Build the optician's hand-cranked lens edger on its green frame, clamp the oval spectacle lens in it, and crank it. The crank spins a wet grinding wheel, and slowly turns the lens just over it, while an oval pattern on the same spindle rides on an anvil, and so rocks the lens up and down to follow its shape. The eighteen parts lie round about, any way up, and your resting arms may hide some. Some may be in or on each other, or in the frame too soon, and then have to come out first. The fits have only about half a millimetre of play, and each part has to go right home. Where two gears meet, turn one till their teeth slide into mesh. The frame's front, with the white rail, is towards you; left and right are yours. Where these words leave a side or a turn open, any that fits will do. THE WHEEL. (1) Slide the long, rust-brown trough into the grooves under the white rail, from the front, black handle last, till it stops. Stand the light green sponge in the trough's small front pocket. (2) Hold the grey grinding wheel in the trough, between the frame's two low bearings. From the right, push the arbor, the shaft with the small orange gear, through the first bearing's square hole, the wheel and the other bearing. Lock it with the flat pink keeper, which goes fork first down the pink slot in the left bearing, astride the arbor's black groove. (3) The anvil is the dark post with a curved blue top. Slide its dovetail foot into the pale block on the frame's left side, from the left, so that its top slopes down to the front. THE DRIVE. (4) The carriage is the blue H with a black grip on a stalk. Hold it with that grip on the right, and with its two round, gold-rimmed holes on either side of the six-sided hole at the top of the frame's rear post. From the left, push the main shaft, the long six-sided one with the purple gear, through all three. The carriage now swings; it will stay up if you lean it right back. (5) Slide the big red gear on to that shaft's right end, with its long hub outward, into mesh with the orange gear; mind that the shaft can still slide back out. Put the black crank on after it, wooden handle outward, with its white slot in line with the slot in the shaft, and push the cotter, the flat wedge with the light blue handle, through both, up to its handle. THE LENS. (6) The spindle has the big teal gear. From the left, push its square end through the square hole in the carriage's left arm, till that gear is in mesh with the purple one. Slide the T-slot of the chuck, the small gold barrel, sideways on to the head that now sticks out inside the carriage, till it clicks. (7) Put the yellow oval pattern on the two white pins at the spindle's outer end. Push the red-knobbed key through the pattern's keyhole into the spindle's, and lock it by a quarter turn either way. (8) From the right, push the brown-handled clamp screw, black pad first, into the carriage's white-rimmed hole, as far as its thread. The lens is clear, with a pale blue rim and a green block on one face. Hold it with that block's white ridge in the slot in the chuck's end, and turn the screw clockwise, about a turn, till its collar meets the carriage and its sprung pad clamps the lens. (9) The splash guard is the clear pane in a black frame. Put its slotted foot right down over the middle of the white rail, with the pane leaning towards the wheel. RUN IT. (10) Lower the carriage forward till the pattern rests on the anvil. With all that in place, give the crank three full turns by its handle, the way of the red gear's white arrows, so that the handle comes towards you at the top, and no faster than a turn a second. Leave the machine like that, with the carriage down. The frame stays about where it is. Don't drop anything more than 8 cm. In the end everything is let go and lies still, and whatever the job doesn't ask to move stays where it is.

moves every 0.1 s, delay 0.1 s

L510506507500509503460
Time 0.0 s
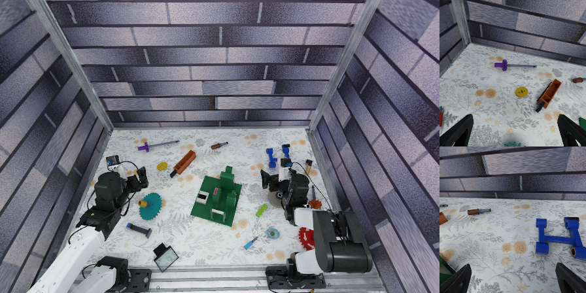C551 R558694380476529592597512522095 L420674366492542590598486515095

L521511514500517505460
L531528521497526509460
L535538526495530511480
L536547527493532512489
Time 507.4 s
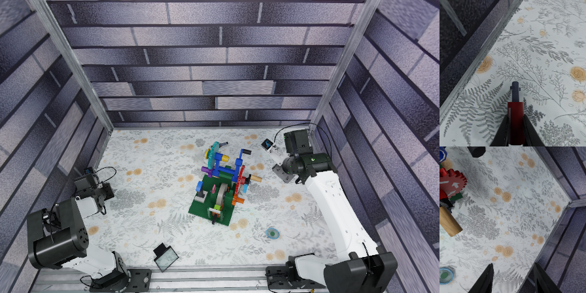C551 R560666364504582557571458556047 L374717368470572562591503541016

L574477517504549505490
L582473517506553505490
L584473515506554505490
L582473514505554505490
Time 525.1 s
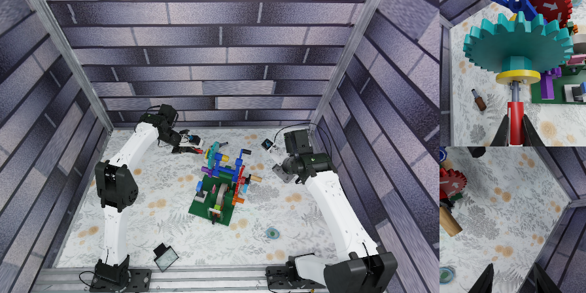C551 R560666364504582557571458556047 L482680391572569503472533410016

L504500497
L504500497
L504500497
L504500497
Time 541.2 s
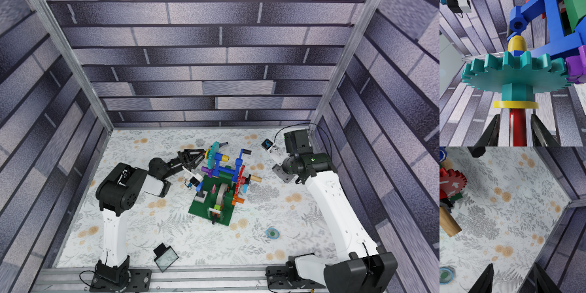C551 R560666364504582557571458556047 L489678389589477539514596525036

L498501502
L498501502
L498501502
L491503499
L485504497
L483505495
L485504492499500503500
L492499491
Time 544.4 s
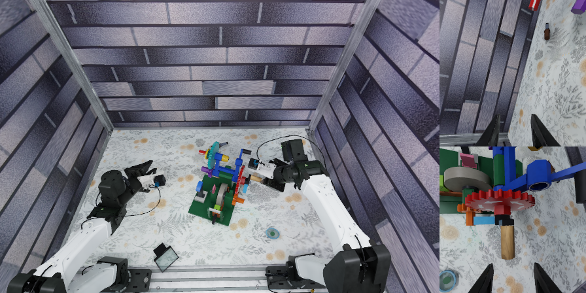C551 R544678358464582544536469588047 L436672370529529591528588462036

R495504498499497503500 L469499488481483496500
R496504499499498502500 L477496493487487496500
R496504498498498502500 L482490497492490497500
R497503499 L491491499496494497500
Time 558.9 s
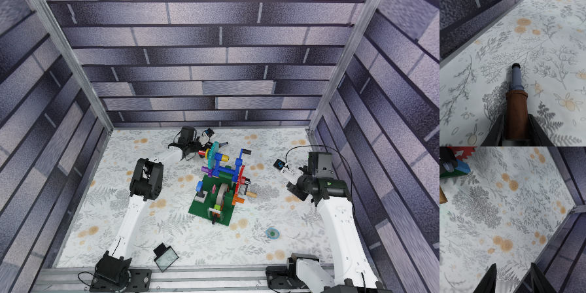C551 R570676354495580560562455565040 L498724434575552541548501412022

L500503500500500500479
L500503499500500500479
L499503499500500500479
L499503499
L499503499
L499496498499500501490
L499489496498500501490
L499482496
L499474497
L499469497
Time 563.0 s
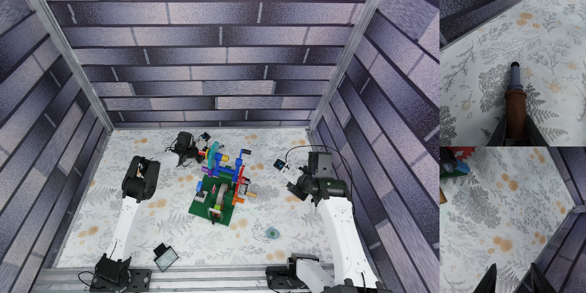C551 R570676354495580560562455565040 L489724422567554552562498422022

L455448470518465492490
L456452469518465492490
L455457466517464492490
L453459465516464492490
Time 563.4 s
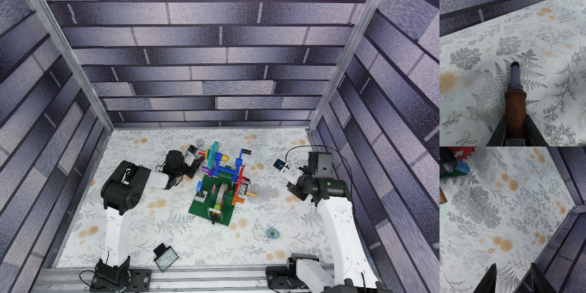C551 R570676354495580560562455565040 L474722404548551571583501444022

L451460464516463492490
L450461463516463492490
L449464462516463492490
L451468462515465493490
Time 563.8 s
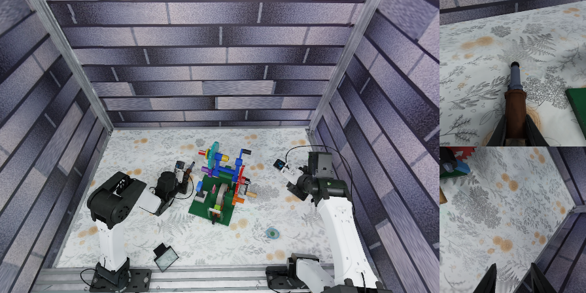C551 R570676354495580560562455565040 L461721386525547584596502471022

L452471462514466493490
L461472467513471493490
L468472471513475493490
L479481484512482493490
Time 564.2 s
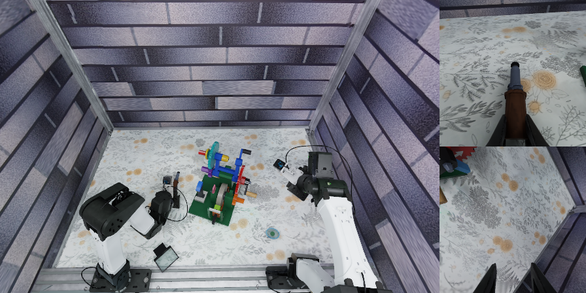C551 R570676354495580560562455565040 L450720371505543590600501494022

L486492492511488494490
L490501500508491497490
L492508501505493499490
L495501503505495499490
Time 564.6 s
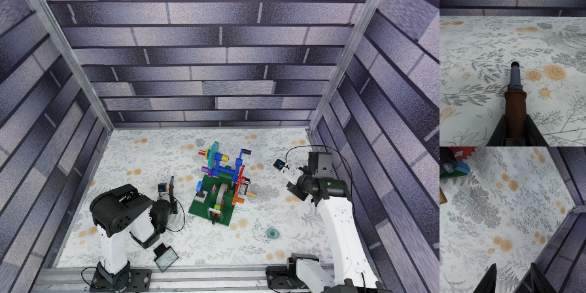C551 R570676354495580560562455565040 L447724367499541591600500501022

L496496504506495499490
L496496504504496500490
L496500503503496500490
L496500502502496501490
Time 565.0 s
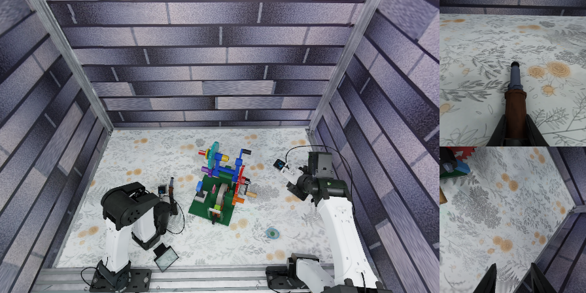C551 R570676354495580560562455565040 L447725367499539592600499501022

L496499502502496501490
L496500502501496502490
L496500502500497502490
L496500502500497502490
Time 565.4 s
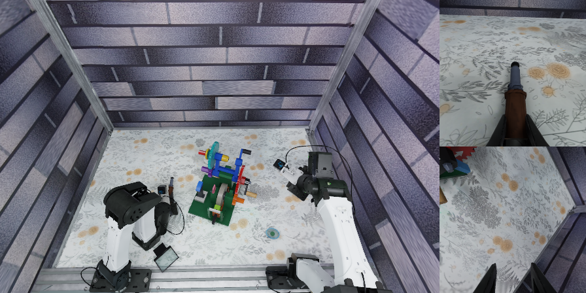C551 R570676354495580560562455565040 L447725368499538593600498502022

L496500502500497502490
L496500501500497502490
L497500501500497502490
L497500500
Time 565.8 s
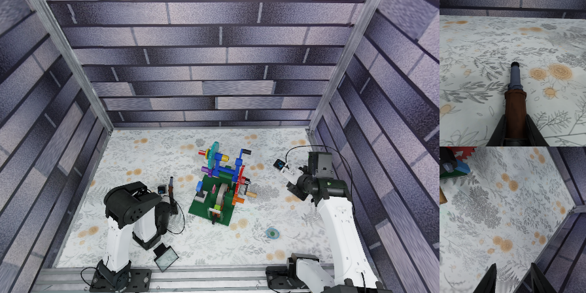C551 R570676354495580560562455565040 L446725368497538593600499504022

hold
hold
hold
hold
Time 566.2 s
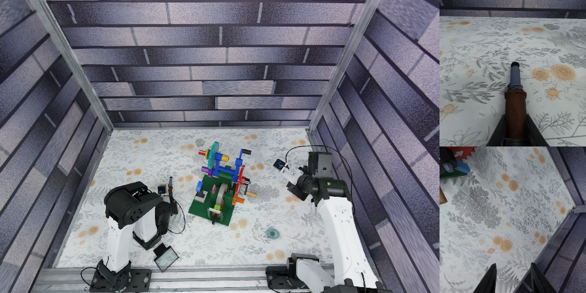C551 R570676354495580560562455565040 L446725368496537593600500505022

hold
R491499504503508503509 L500500499500500500516
R481497508506515507509 L500500500500500500516
R461498510509520511505 L499498487499500499514
R448501509510522514500 L499495475498499499500
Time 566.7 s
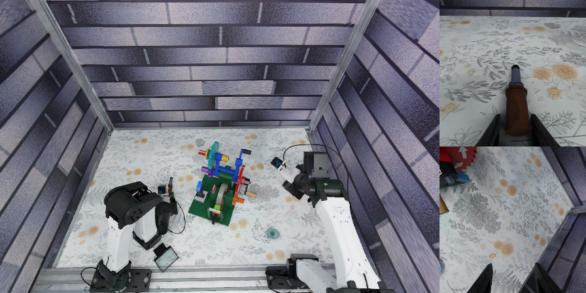C551 R563674356495577564567455559048 L445725368495538592600500505036

R442504507509522515500 L482501460487497504500
R442503508509523515500 L466507454477494509500
R443502510509524515500 L456495461473491503500
R443503511509523514500 L452489466469491498500
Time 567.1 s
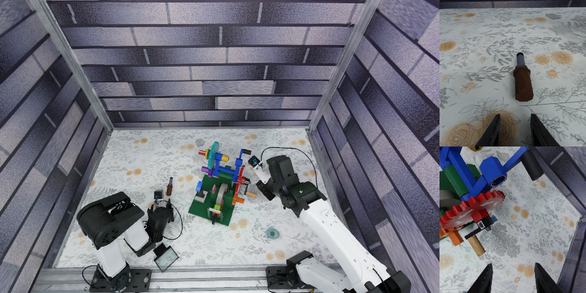C551 R538675356490572569577462551048 L441719357492547588600502508036

R443501511510523514500 L451479474470490493500
R442494512511522515500 L455471479471491489500
R440488513513522516500 L458460483473492486500
R439487512513521516500 L462456485475493485500
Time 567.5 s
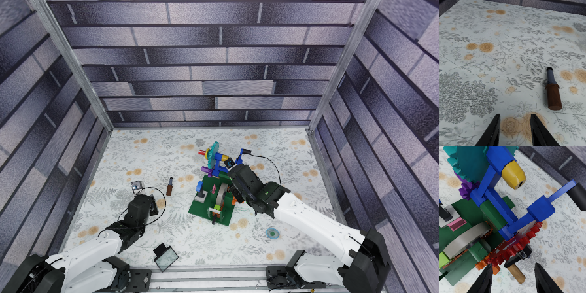C551 R516678357491569572586469541048 L423701356485559580596491525036

R439489511512520515500 L467465484476495486500
R440491510512520514500 L470467486478495486500
R440491510512520515500 L473468489482496488500
R440492509512519515500 L476465494486497489500
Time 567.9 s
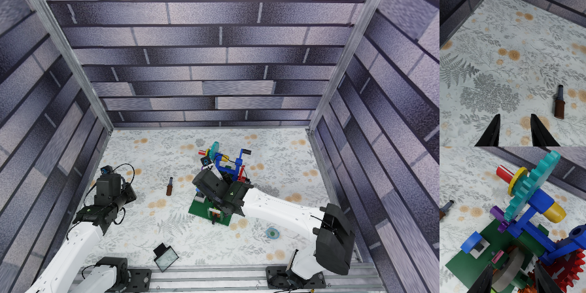C551 R493677358492562578593478528048 L408687354482574565590484542036

R440499509512519515500 L481468498490498491500
R440506508512518515500 L483471500493498493500
R444522507511516513500 L487476503496499495500
R448533506510513511500 L488477506499499496500
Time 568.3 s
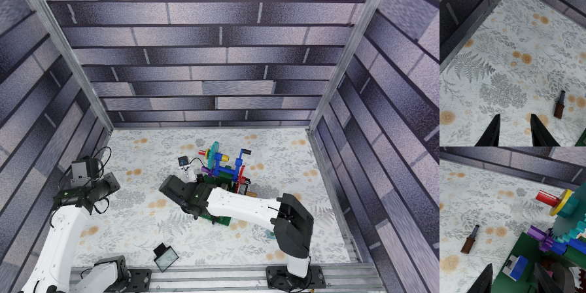C551 R470680360493555583598490515048 L399677354482580557585483551036

R457544505509512509500 L494484507
R463549505509511508500 L499489506502502498500
R469551504508511507500 L502493506502503499500
R472550503508510506500 L502492506503503499500
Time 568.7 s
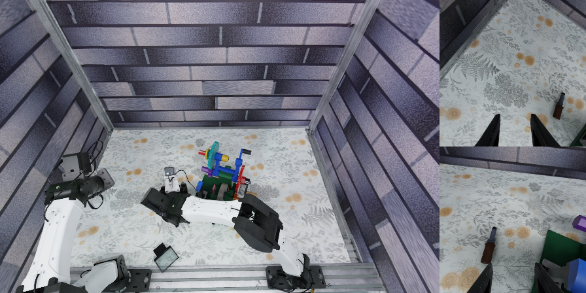C551 R456698361495552585600496508048 L397675354482581555583483552036

R475544502508509505500 L502491507503503499500
R479540501508508504500 L501491508504503499500
R483533500507507503500 L501492507504502500500
R486528500507506502500 L500494505503502500500
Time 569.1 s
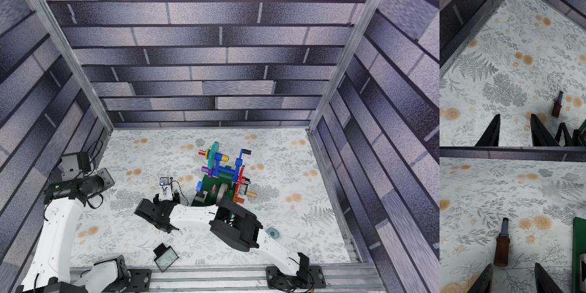C551 R448713362497550586600500503048 L398674354484581556584481551036

R490521500506505500500 L500495505
R493518499506505499500 L500496504
R498511498505504498500 L499497503
R503507497505504498500 L499499502
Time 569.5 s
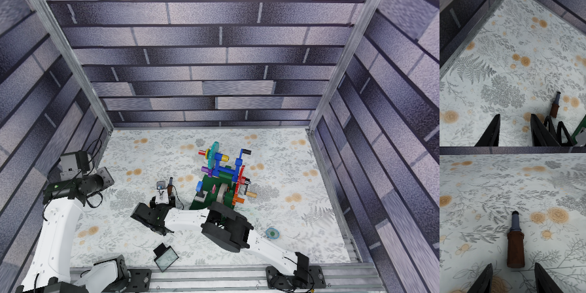C551 R443718362497549587600504501048 L398673355485580558585480549036

R506505497504504497500
R507505497504504496500
R506505497504503496500
R507506497504503495500
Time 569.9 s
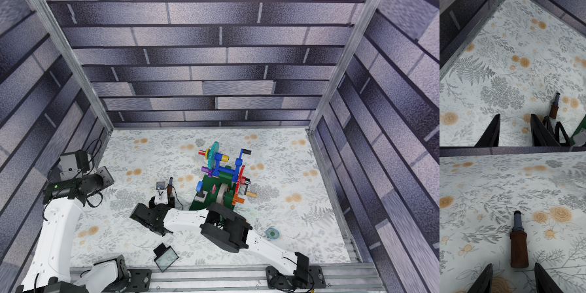C551 R443718362497548588600505501048 L398673356485580558585480549036

R507507497503503495500
R506506498502502496500
R504503499502501498500
R502498501
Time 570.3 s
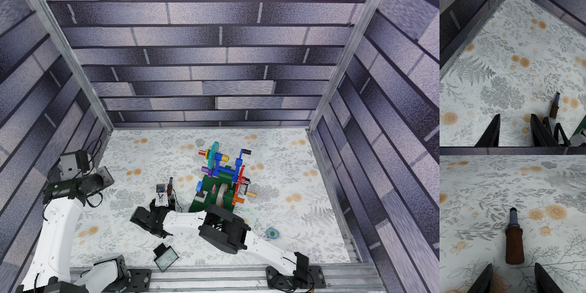C551 R444720361501546589600501499048 L398673356485580558585480549036

R501498501
hold
hold
hold
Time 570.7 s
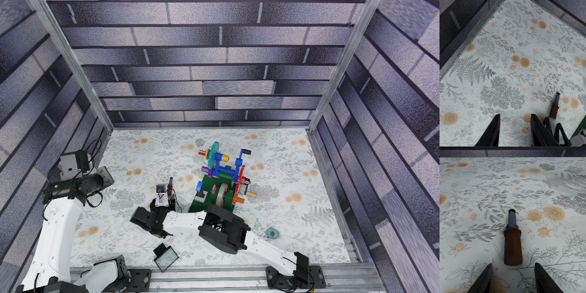C551 R444720362501545589600501498048 L398673356485580558585480549036

hold
R499497500
R499496500
R499496500
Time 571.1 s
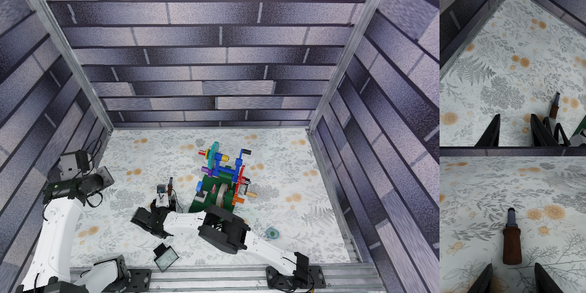C551 R445720362501545589600501498048 L398673356485580558585480549036

R500501506494498499500
R500505512488497498500
R499505518487497498500
R498501523489498500500
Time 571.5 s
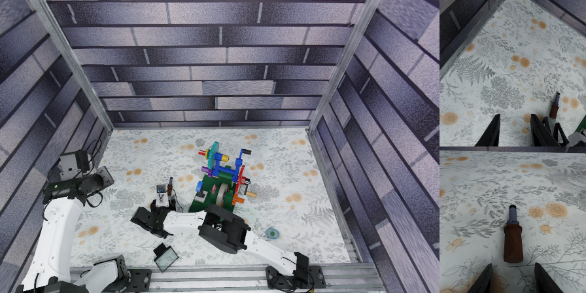C551 R444720363500550587600500501048 L398673356485580558585480549036

R499507524493499500500
R499516521495499499500
R499522515495499498500
R499525513496499498500
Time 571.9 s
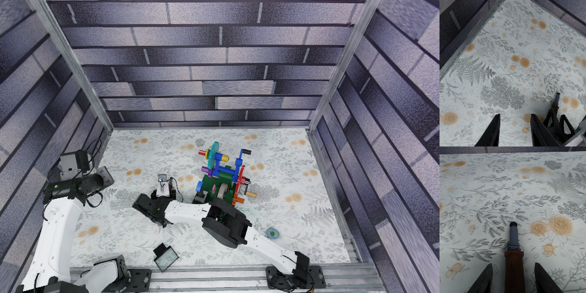C551 R444719370500552585600502499048 L398673356485580558585480549036

R499520509496499498500
R499515507497499499500
R498510505
R498509503
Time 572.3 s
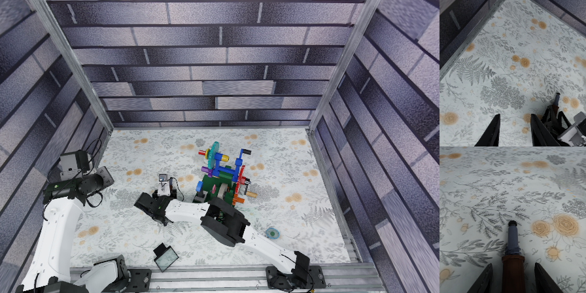C551 R444722372500553585600500500048 L398673356485580558585480549036

R498509503
R498509503
R499509503498499500460
R500508503498500500460
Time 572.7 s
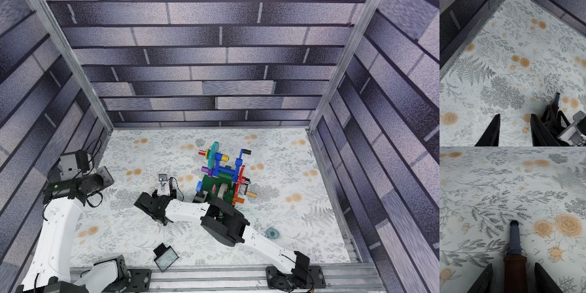C551 R444723372499554584600500500030 L398673356485580558585480549036

R500505502499500500471
R500504500499500500479
R502504499499500499479
R502504499499500499479
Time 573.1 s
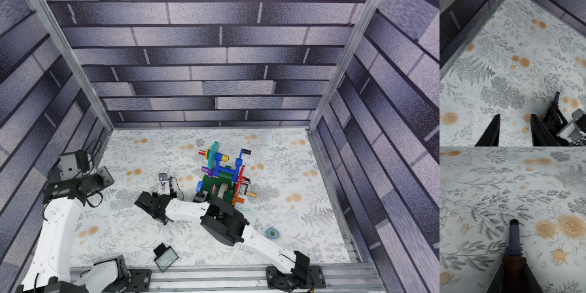C551 R443723373499555584600501500022 L398673356485580558585480549036

R502504499
R501503499
R503496498
R505489498498500497490
R505481498499500497490
R504474498
R502470499500500500490
R499466500
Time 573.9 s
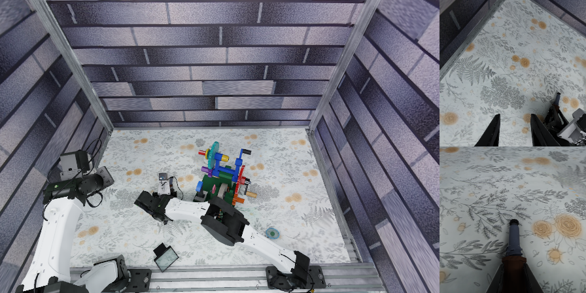C551 R445723372501556583600497500022 L398673356485580558585480549036

R497466500502500503490
R497467501502500504490
R497468501503500505490
R497467502503500505490
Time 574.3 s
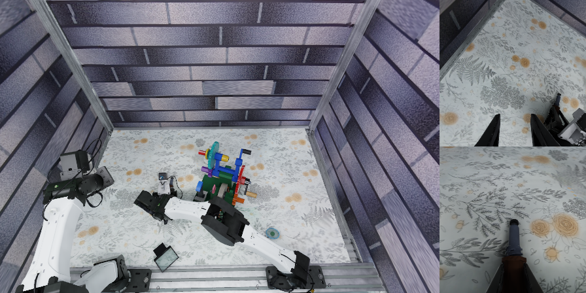C551 R445723372502557582600496501022 L398673356485580558585480549036

R497468502503500505490
R497468501503500505490
R497470502503501504490
R498475501503501503490
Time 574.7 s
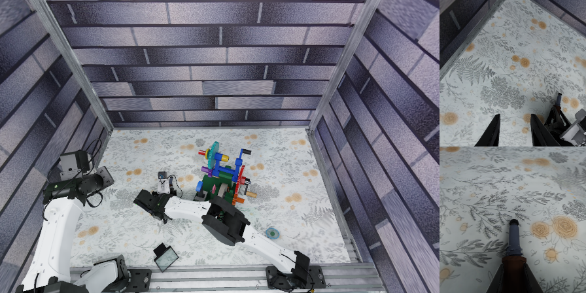C551 R444718372500557582600499501022 L398673356485580558585480549036

R500486501
R500495501
hold
hold
